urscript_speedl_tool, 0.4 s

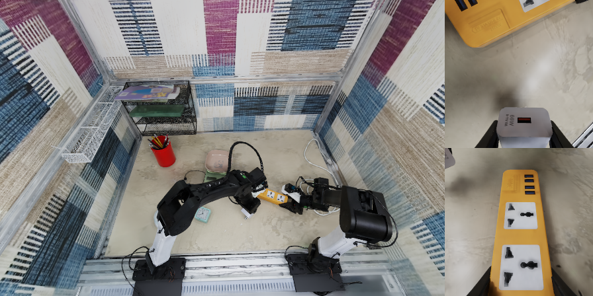R 276 862 390, -73 61 32, 41 1 91, 49. L 108 820 340, 26 97 -4, 64 -20 -75, 50. Camera 883, -2 76 65, 100 2 0

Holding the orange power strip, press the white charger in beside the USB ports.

speedl(in_tool([-0.003, -0.092, 0.017, 0.11, 0.01, -0.07]), a=5) # right
rq_move(236) # right
speedl(in_tool([0.003, 0.001, -0.010, -0.21, 0.23, 0.27]), a=5) # left
rq_move(232) # left
